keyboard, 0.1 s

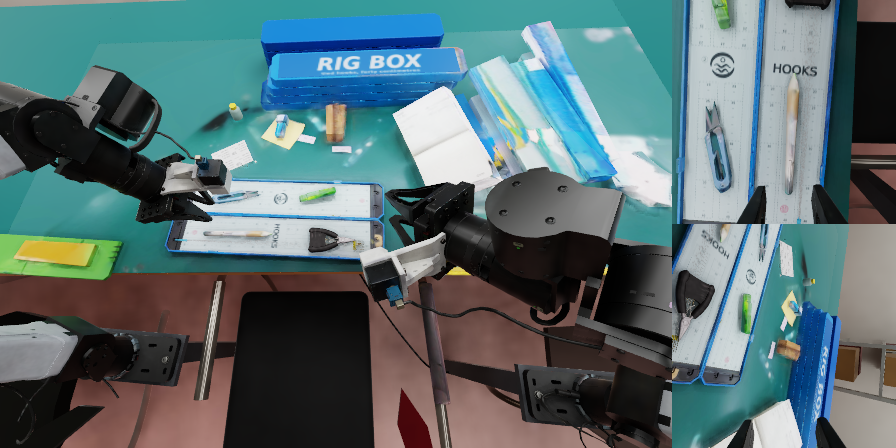R 69 343 164, -58 52 63, -20 -84 50, 39. L -242 437 213, 39 92 0, 2 0 -100, 30. Camera 551, -3 92 38, 100 3 0

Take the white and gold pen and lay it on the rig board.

-
